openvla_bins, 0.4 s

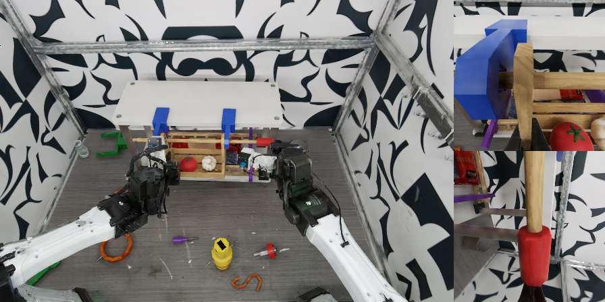R 140 -20 731, 0 -59 81, 1 -81 -59, 0. L -174 13 777, 4 -62 79, 100 2 -4, 8. Camera 889, -1 -63 -77

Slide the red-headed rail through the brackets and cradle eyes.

123 128 129 128 128 128 0 128 128 128 128 128 128 0
